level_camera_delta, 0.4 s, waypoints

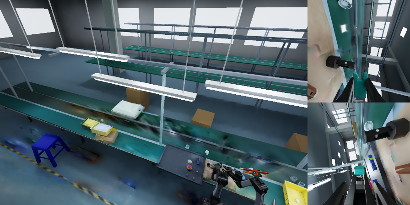R 852 1619 1044, -46 15 88, -10 97 -22, 49. L 802 1624 1092, 54 22 82, 8 -97 21, 21. Camera 1754, 0 54 84, 100 0 0

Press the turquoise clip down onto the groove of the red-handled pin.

R499499500500499500501 L500499500500500501479
